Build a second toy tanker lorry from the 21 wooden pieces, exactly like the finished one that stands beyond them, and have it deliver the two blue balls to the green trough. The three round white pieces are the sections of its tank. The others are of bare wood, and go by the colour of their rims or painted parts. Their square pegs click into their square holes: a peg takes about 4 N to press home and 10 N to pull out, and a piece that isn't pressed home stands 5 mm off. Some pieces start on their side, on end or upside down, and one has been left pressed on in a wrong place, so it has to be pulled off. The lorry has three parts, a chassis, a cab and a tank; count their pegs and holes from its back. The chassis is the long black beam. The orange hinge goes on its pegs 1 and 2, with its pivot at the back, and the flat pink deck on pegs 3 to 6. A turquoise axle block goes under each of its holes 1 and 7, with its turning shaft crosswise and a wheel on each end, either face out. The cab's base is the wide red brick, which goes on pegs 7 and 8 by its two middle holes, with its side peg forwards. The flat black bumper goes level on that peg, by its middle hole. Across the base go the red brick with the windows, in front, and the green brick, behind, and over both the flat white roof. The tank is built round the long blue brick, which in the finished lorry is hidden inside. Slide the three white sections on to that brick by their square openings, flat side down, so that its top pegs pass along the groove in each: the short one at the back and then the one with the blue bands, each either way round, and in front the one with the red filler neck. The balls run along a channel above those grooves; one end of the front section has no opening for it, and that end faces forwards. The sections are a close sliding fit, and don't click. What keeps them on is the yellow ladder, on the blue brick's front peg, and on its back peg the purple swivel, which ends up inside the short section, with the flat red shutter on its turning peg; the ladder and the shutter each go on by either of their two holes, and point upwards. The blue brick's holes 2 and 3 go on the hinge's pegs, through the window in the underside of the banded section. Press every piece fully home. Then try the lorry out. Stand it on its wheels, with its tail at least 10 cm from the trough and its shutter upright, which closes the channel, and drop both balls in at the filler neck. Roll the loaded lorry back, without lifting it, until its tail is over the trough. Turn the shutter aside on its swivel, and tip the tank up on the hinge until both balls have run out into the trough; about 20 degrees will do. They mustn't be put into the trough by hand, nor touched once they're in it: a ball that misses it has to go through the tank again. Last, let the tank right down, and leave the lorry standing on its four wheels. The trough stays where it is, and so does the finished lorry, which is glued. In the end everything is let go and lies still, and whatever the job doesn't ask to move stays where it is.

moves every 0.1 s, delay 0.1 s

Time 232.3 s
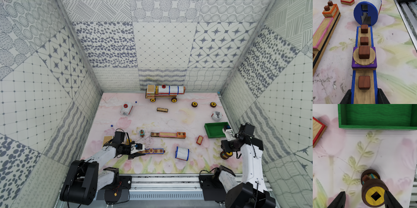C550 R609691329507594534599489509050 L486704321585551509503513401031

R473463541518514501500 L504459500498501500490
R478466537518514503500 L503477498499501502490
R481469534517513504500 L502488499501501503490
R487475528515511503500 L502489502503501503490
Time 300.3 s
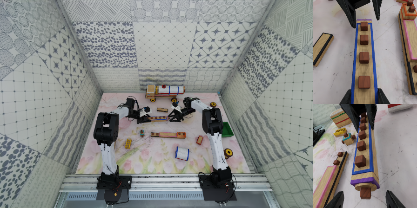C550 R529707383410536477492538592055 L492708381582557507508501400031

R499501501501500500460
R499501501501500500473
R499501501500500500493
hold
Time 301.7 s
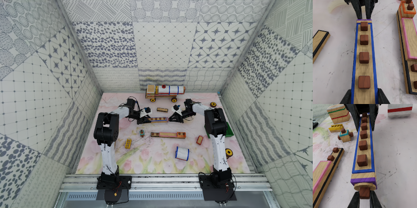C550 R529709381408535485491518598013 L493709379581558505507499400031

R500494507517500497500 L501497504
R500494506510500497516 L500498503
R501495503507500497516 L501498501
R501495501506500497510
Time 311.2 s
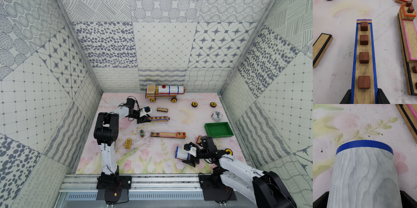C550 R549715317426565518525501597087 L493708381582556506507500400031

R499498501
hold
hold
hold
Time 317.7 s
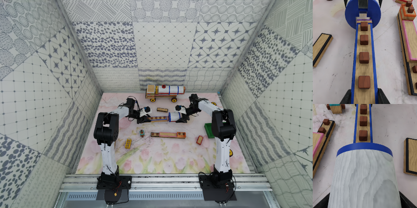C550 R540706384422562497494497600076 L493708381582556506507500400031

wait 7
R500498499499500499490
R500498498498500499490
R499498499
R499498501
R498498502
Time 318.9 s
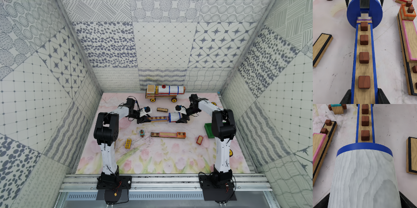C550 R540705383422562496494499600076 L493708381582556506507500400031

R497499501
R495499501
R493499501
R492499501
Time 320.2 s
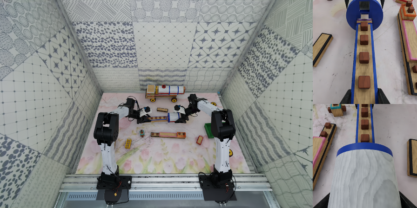C550 R538705383422562495494500600076 L493708381582556506507500400031

R498499501
hold
hold
hold
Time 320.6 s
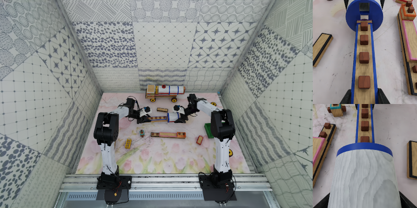C550 R537705383422563496494499600076 L493708381582556506507500400031

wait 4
R495499499 L501500499
R488498498500501500490 L502499499
R484498498500500499490 L502499499
R482498499
R483498499500499500490
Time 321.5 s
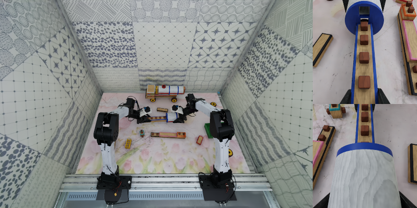C550 R534705383423563495494499600076 L493708381582556506507500400031

R483498499
R483499499500499502490
R482500499500500503490
R481501499500501503490
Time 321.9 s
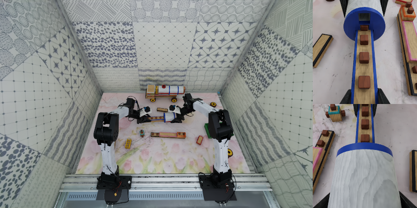C550 R530705382423564495493499600076 L493707381583556506507500400031

R479501498499502502490
R479502497499501501490
R480502497499499500490
R482503497
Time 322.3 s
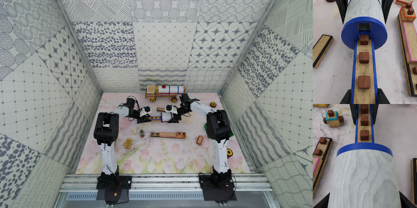C550 R524704382423564496494500600076 L493707381583556506507500400031

R482502497500498502490
R480503498499499504490
R478503498499499505490
R475502498499500505490
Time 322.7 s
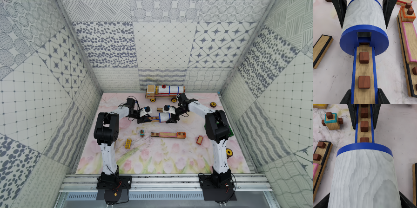C550 R520704382425566496495499600076 L493707381583556506507500400031

R473503498499500504490
R474503498499500504490
R472503497499499504490
R471503496498498504490 L503500499
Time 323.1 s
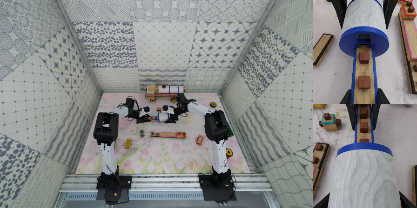C550 R519704382425566498495498600076 L492708381583556507507502400031

R469503496498498503490 L504499499
R470502496498498504490 L504499499
R469502495498498505490 L506498498
R467501493498497505490 L508498497
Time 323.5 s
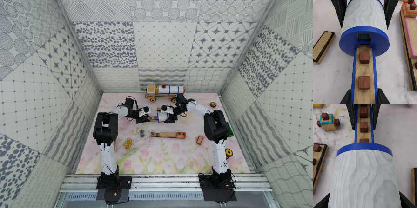C550 R518705382426567498495498600076 L491708381582557508508502400031

R465501493497497506490 L508497497
R465500493497497506490 L509496497
R466500492497497507490 L510496497
R468499491497497507490 L512495496499502497490
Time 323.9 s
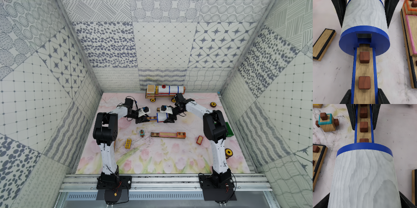C550 R517705383427568498494498600076 L490709382581558508509502400031

R468499491497497507490 L512495496499502497490
R468499491497497507490 L512495496499502497490
R468499491497497507490 L512495496499502497490
R468499491497497507490 L512495496499502497490
R468499491497497507490 L512495496499502497490
R469499492497497507490 L512495496499502497490
R469498491497497507490 L513494497499502497490
R469498492497497507490 L513494497499502497490
R469498492497497507490 L513494497499502497490
R469498492497497507490 L513494497499502497490
R469498492498497507490 L513494497499502497490
R500500500500500500490 L500500500500500500490
hold
hold
R498500499
R498500499
R498500499
R498500499
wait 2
R496498496499499507490 L508497498500501498490
R495496492497498513490 L515494495499502496490
R490496492497497511490 L514494495499502496490
R484492493498496509490 L513491498500502495490
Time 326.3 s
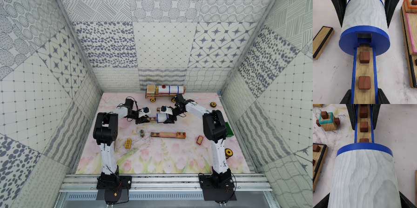C550 R517708381426567496494500600076 L490710380580560507509500400031

R478488495499495509490 L511489500501502495490
R475488495499494510490 L511489500501502495490
R471488495499495512490 L511489500501502495490
R468489494499496513490 L511490500501502495490
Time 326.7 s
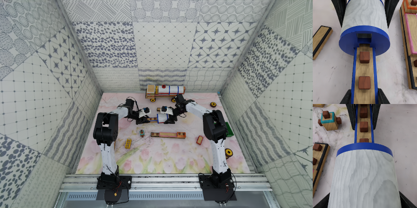C550 R517707381426567496494500600076 L490710380580559507509500400031

R466490494499497513490 L511491500501502495490
R464490494499498512490 L511491500501502495490
R461490494499498512490 L511491500501503495490
R460491494499499511490 L512491499501503495490
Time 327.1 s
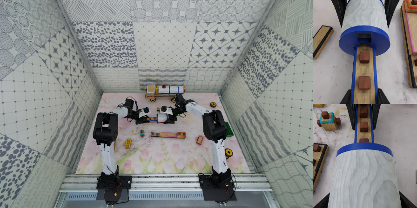C550 R516707382426567496494499600076 L489710381580559508509501400031

R460491493498499510490 L514491498500502495490
R462491493497499511490 L516491498499502495490
R464491492497499511490 L517491497499502495490
R464491492497499511490 L517491497499502495490
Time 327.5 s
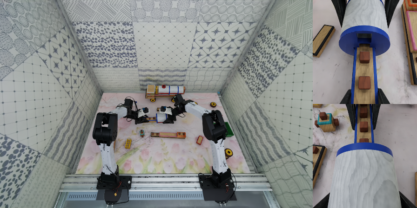C550 R516707382426567497494497600076 L488710381580559509509502400031

R464491492497499511490 L517491497499502495490
R464490492497499511490 L517490497498502494490
R465490492497499510490 L518490497498502494490
R465490492496499510490 L518490497498502494490
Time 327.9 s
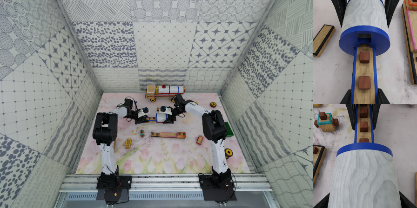C550 R515707382426567498494497600076 L488710381580560509509503400031

R465490492496499510490 L518490497498502494490
R465490492497499511490 L518490497498502494490
R465490492497499511490 L518490497498502494490
R465490492496499511490 L518490497498502494490
R465490492496499510490 L518490497498502494490
R465490492496499510490 L518490496498502494490
R500500500500500500490 L500500500500500500490
hold
R498500499
R498500499
R498500499
R498500499
R498500499
R498500499
R498500499
R497493495498498508490 L511494498499502496490
R497487491496496516490 L521488496498503493490
R497487491496496515490 L520488496498503493490
R490485492497495513490 L518488497499503493490
R481483493499493510490 L514486500501503491490
R476482493500492511490 L512486500501503491490
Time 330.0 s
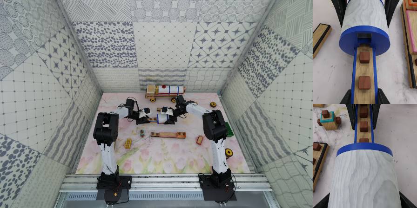C550 R517708381424565496494500600076 L490711380579561507509500400031

R472482493500491513490 L512486500501503492490
R467483493500492516490 L511488501502503492490
R463483493500494517490 L511488500502503493490
R460483493500495516490 L512488500502503493490
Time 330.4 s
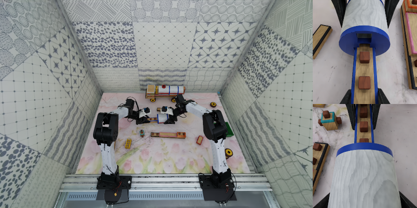C550 R517708382425566495494500600076 L490710380579560507510500400031

R458484493500496515490 L512488500502503493490
R457484492500497514490 L513488499501503493490
R458485492499497514490 L515488498500503493490
R460485491498497513490 L516489498500503493490
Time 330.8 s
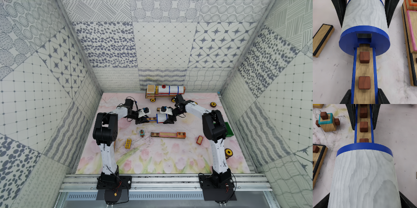C550 R516708382425566497494498600076 L489710381579561509510502400031

R463485491498497513490 L517489497499503493490
R463485490498496511490 L518489497499503493490
R463486489497494510490 L518489497499503492490
R464486489497493511490 L518489497499503492490
R465485488497491513490 L518489497499503492490
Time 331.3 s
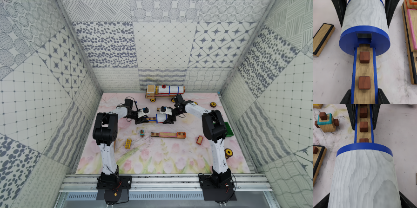C550 R515708382425566497494498600076 L488710381579561509510502400031

R465484488497493514490 L519489497499503493490
R466484488498495516490 L519489497499504493490
R466484488498495516490 L519489497499504493490
R466484488498495516490 L519489497499504493490
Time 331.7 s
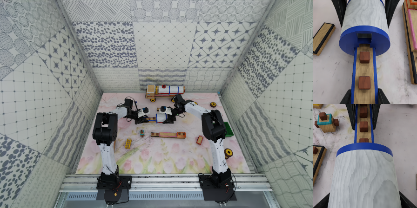C550 R515708382425566496494498600076 L488711381579561509510502401031

R467482489498495515490 L520487497499504492490
R467481489497495515490 L520487497499504491490
R467481488497495515490 L520487497499504491490
R467481488497495515490 L520487497499504491490
R467481488497495515490 L520487497499504491490
R467481488497495515490 L520487497499504491490
R467481488497495515490 L520487497499504491490
R467481488497495515490 L520487497499504491490
R467481488497495515490 L520487497499504491490
R467481488497495515490 L520487497499504491490
R467481488497495515490 L520487497499504491490
R500500500500500500490 L500500500500500500490
hold
R498499499
R498499499
R498499499
R498499499
R498499499
R498499499
R498499499
R498494497500498505490 L507496499500501497490
R497489494499497509490 L513492498500502495490
R497484491499495513490 L518489497500503492490
R497478489499494517490 L523485496500504490490
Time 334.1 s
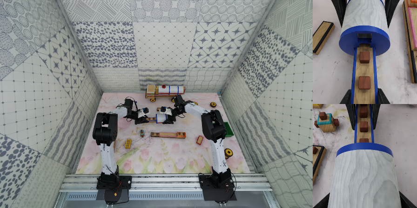C550 R515709382424565496494499600076 L488711381578562509510501401031

R489477490500493515490 L520484498501504490490
R481476491501491513490 L517483500501504489490
R475476491501489514490 L514483500502504490490
R471475491501488516490 L514484501502504490490
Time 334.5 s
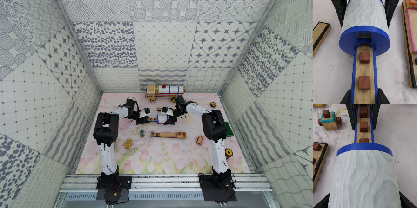C550 R517709381424565495494501600076 L490711380578562507510499400031

R467476491502490518490 L513485501503504491490
R463477491502492520490 L513486501503504491490
R459477491502493519490 L513486501503504491490
R457478490502494518490 L514486500503504491490
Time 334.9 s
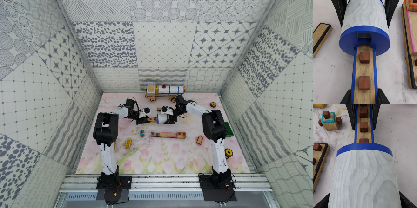C550 R517709382424565495493500600076 L490711380578562508510500401031

R456477490501495516490 L516485499502504490490
R457476489500495516490 L517485498501504490490
R460476489499495515490 L518485498500504490490
R462477489499495514490 L518486497499504490490
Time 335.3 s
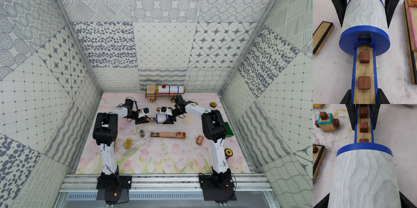C550 R516709382423564496494498600076 L488711381578562509510502401031

R463478488499493513490 L519486497499504490490
R462478487499492511490 L519486497499504490490
R463478486499490513490 L519486497499504490490
R464477486499489515490 L519486497499504490490
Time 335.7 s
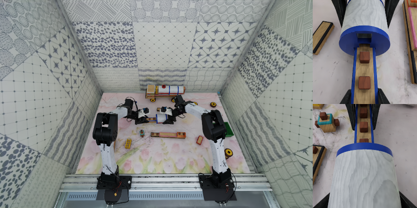C550 R515709382424564496494499600076 L488711381578562509510502401031

R464478487499491517490 L519487497500504491490
R465478487499492518490 L519487498500504491490
R465478487499492519490 L519487498500504491490
R464478487499492518490 L519487498500504491490
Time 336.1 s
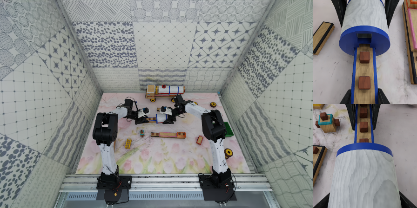C550 R515708382424565496493499600076 L488711381578561509510501401031

R465478487499492518490 L520487498500504491490
R465477487499492518490 L520486497500504491490
R465477487499492518490 L520486497500504491490
R465477487499492518490 L520486497500504491490
R465477487499492518490 L520486497500504491490
R465477487499492518490 L520486497500504491490
R465477487499492518490 L520486497500504491490
R465477487499492518490 L520486497500504491490
R465477487499492518490 L520486497500504491490
R465477487499492518490 L520486497500504491490
R465477487499492518490 L520486497500504491490
R500500500500500500490 L500500500500500500490
hold
R498499499
R498499499
R498499499
R498499499
R498499499
R498499499
R498499499
R497493496500498506490 L507495499500501497490
R496487493500495511490 L512492498500503494490
R495481490500493516490 L518488497500504492490
